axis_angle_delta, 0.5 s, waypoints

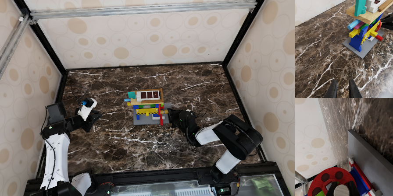R 344 -110 65, 84 36 -40, -46 7 -89, 15. L 278 253 201, 57 -63 -53, -74 -67 0, 19. Camera -113 46 927, 54 -4 -84, -7 -100 0

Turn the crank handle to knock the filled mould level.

right position: -1.5 2.9 1.0; rotation: 0.30 -0.06 0.95 7.2; gripper: 1.3
left position: 0.0 0.0 0.0
